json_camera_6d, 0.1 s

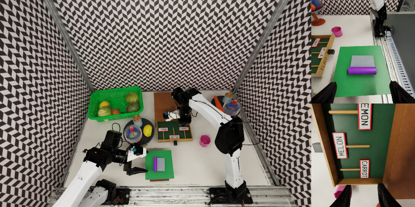R 157 112 881, 1 62 79, -3 -79 62, 40. L -50 266 688, 88 30 37, 0 77 -64, 81. Camera 892, -2 -63 -77
{"right": {"position": [0.157, 0.112, 0.881], "rotation": [-0.999, 0.030, -0.016, -0.034, -0.787, 0.616], "gripper": 0.040}, "left": {"position": [-0.050, 0.266, 0.688], "rotation": [0.474, -0.559, -0.680, -0.002, 0.772, -0.635], "gripper": 0.081}}

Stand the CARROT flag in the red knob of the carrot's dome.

{"right": {"position": [0.161, 0.112, 0.885], "rotation": [-0.999, 0.042, -0.013, -0.041, -0.780, 0.624], "gripper": 0.040}, "left": {"position": [-0.050, 0.266, 0.688], "rotation": [0.475, -0.559, -0.679, -0.001, 0.772, -0.636], "gripper": 0.081}}
